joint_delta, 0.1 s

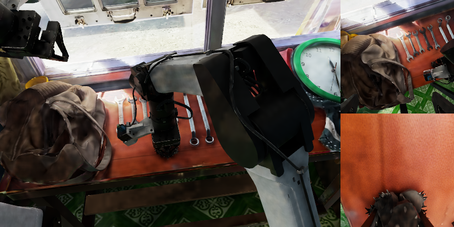R joints 44 124 92 -58 0 -64, 295 52 17, 0 0 -100, 95 30 0, 45. L joints 13 77 97 -83 7 12, 277 272 306, 47 -2 -88, -3 -100 1, 95. Camera -63 -49 558, 65 15 -75, 16 -99 -6

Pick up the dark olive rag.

R498500500500500498455
